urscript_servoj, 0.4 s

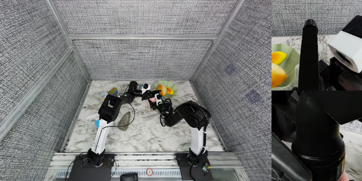R joints 25 121 38 78 -3 2, 434 -85 88, 87 48 -10, 48 -88 0, 68. L joints -26 137 91 35 69 11, 434 -80 143, -10 -99 -8, -100 10 -1, 31. Camera -55 65 796, 64 0 -77, -1 -100 0
servoj([0.4413, 2.1173, 0.6567, 1.3553, -0.0536, 0.0333]) # right
rq_move(69) # right
servoj([-0.4451, 2.3941, 1.5947, 0.6082, 1.2030, 0.1935]) # left
rq_move(171) # left

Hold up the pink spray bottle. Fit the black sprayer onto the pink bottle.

servoj([0.4390, 2.1173, 0.6566, 1.3551, -0.0539, 0.0324]) # right
rq_move(182) # right
servoj([-0.4370, 2.4262, 1.6741, 0.4823, 1.2829, 0.2691]) # left
rq_move(255) # left
